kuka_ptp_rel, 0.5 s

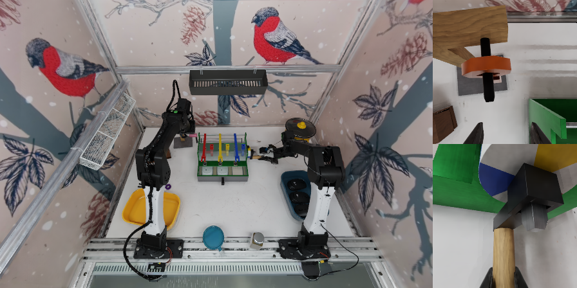R joints -1 121 81 -30 -47 -91, 446 -189 44, 23 73 -64, 94 0 34, 18. L joints -11 124 123 -57 -5 -8, 534 218 177, 53 -1 -85, -2 -100 0, 45. Camera -150 55 848, 66 1 -75, 0 -100 -1

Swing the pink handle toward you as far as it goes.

R: GRIP(5.0)
L: PTP_REL {A1 -0.60, A2 -8.09, A3 -15.22, A4 7.69, A5 -0.16, A6 -0.58}
L: GRIP(45.9)
